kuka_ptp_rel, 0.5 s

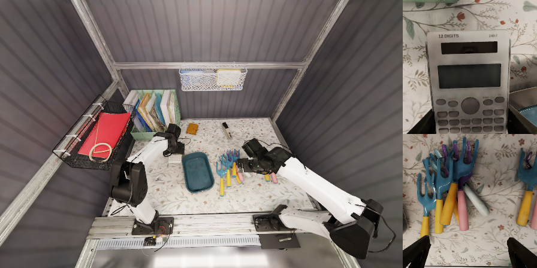R joints 32 73 64 -65 12 32, 236 -194 158, 33 -1 -94, -1 -100 1, 93. L joints -14 101 76 -48 -5 -13, 381 219 93, 30 0 -95, 0 -100 -1, 78. Camera -50 59 796, 63 -1 -78, -2 -100 -1

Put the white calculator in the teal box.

L: PTP_REL {A1 -20.84, A2 -2.79, A3 -3.36, A4 -4.29, A5 -7.54, A6 -25.80}
L: GRIP(59.7)
